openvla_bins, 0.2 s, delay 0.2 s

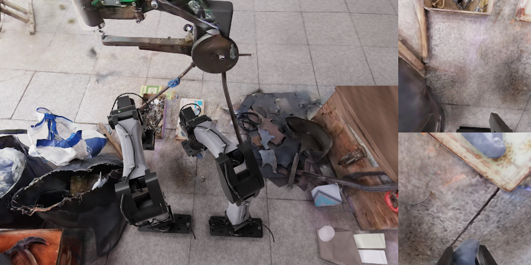R -15 76 978, -5 40 92, 86 -46 24, 28. L -211 55 876, -1 40 92, 100 -3 2, 59. Camera 965, 1 -46 -89

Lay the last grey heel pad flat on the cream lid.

128 111 136 132 133 145 0 128 128 128 128 128 128 167
